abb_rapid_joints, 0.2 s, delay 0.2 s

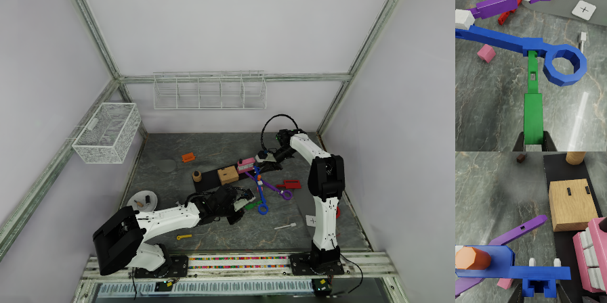R joints 10 128 109 -77 -46 -99, 391 -120 121, -19 69 -70, 97 26 0, 26. L joints -56 80 43 -6 8 8, 191 -21 117, 28 -67 -69, -92 -40 1, 15. Camera -114 58 871, 64 -2 -77, -2 -100 1
T_ROB_R: MoveAbsJ [9.6,127.8,108.8,-77.1,-45.6,-98.6], vmax, fine, tool0;
T_ROB_R: g_MoveTo 26.1;
T_ROB_L: MoveAbsJ [-55.7,80.4,42.6,-6.2,7.9,7.7], vmax, fine, tool0;
T_ROB_L: g_MoveTo 15.0;

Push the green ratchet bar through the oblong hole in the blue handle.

T_ROB_R: MoveAbsJ [9.9,127.8,108.8,-77.3,-45.6,-98.4], vmax, fine, tool0;
T_ROB_R: g_MoveTo 14.1;
T_ROB_L: MoveAbsJ [-56.8,86.0,48.0,-6.1,7.1,7.0], vmax, fine, tool0;
T_ROB_L: g_MoveTo 0.0;
